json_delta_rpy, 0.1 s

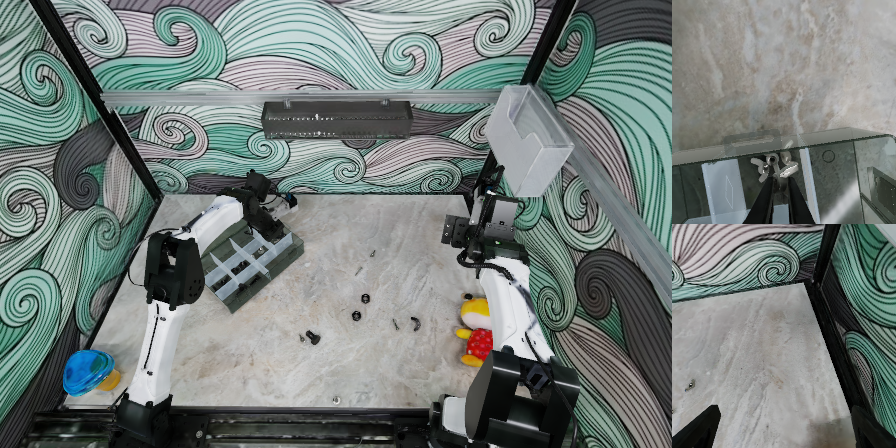R 400 -400 245, 76 -15 -64, -20 -98 0, 92. L 533 106 58, 26 -32 -91, -76 -65 1, 10. Camera -109 -85 866, 64 1 -76, 1 -100 -1

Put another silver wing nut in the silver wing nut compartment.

{"left": {"position": {"x": -0.2, "y": 0.0, "z": -0.5}, "grip": 0.00}}
